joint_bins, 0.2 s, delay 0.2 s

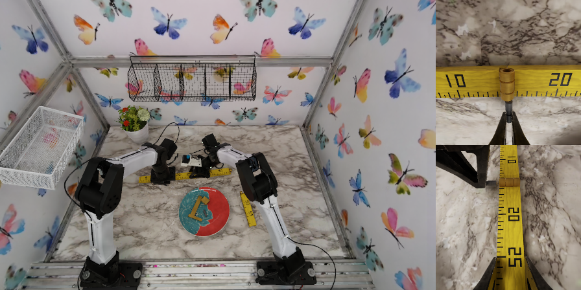R joints 30 141 106 -32 -41 -56, 410 56 19, -8 72 -69, 100 8 -3, 30. L joints -22 118 83 -52 0 -28, 358 163 26, 4 0 -100, 9 -100 0, 7. Camera -121 -63 884, 63 -1 -77, -1 -100 0

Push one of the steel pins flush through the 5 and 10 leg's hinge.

128 128 128 128 128 128 0 129 131 133 126 128 129 0
